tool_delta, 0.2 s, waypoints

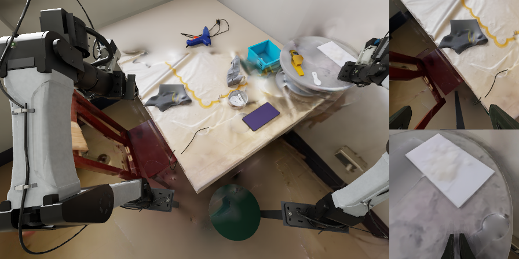R 592 511 507, 24 67 70, 94 1 -34, 9. L -239 368 324, 4 88 47, 100 0 -8, 92. Camera 675, -4 89 46, 100 5 0

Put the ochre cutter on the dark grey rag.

R529489460500509498505 L500500500500500500500
